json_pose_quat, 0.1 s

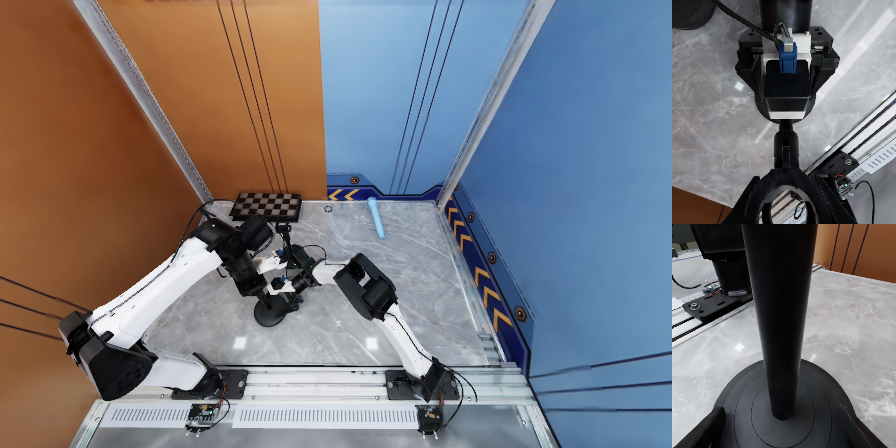R 223 158 29, -56 77 -30, 81 59 0, 78. L 214 173 193, 0 0 -100, -81 -58 0, 38. Camera -56 -62 796, 64 0 -77, 0 -100 0
{"right": {"position": [0.223, 0.158, 0.029], "rotation": [0.526, -0.367, -0.718, -0.269], "gripper": 0.078}, "left": {"position": [0.214, 0.173, 0.193], "rotation": [0.001, -0.889, 0.458, 0.001], "gripper": 0.038}}

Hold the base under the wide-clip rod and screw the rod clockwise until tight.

{"right": {"position": [0.223, 0.154, 0.013], "rotation": [0.513, -0.384, -0.723, -0.260]}, "left": {"position": [0.215, 0.172, 0.192], "rotation": [0.001, -0.868, 0.497, 0.001], "gripper": 0.037}}
